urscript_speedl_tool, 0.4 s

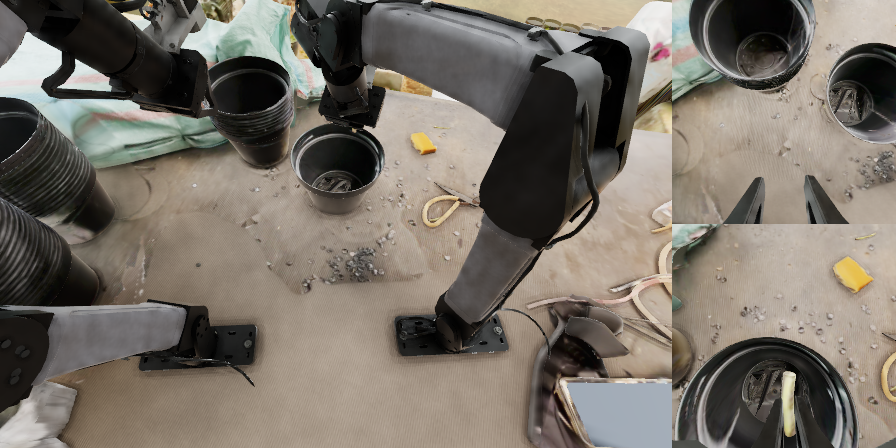R 45 358 461, 18 84 51, 94 0 -33, 10. L -193 254 357, 12 83 54, 98 0 -22, 30. Camera 555, 1 85 52, 100 -1 0

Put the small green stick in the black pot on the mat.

speedl(in_tool([-0.002, -0.027, 0.001, 0.01, 0.04, -0.03]), a=5) # right
rq_move(255) # right
speedl(in_tool([0.000, 0.000, 0.000, 0.00, 0.00, 0.00]), a=5) # left
rq_move(173) # left
